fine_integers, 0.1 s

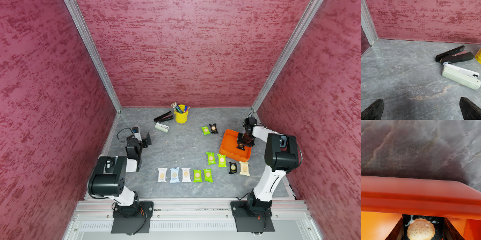R 391 -365 18, 22 -9 -97, -36 -93 0, 42. L 397 314 115, 96 5 -28, 7 -100 5, 92. Camera -131 74 893, 64 -1 -77, -1 -100 1
39142,-36538,1827,30227,-5563,3699,4161,39692,31445,11482,25087,1330,18831,9175

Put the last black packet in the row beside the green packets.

38991,-36370,3727,30258,-5529,3655,3968,39692,31455,11482,25093,1348,18834,9200
